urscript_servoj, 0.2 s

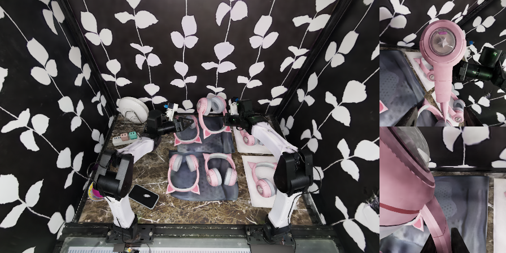R joints 15 110 93 -25 -8 13, 519 -148 209, 69 32 -65, 19 -94 -27, 14. L joints -15 105 69 26 51 -44, 447 53 257, 40 -91 -12, -53 -33 78, 58. Camera -109 58 897, 64 -1 -77, 0 -100 2
servoj([0.2601, 1.9136, 1.6288, -0.4351, -0.1440, 0.2290]) # right
rq_move(215) # right
servoj([-0.2537, 1.8340, 1.2024, 0.4547, 0.8821, -0.7649]) # left
rq_move(92) # left

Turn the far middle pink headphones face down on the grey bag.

rq_move(255) # right
servoj([-0.3029, 1.8419, 1.1664, 0.5258, 0.8105, -0.7882]) # left
rq_move(89) # left
